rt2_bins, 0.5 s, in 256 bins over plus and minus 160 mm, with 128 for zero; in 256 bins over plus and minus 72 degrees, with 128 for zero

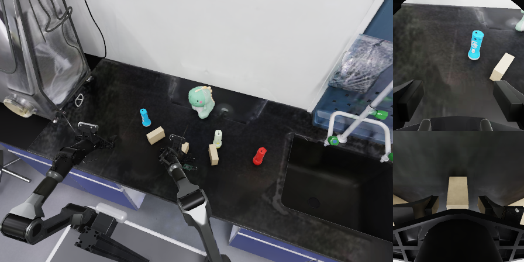R 428 33 48, 51 1 -86, -1 100 1, 69. L 316 338 232, 79 8 -61, 11 -99 1, 85. Camera -68 -240 1154, 50 19 -84, 35 -94 0

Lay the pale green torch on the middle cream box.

0 121 117 172 126 124 122 0 128 128 128 128 128 128 0
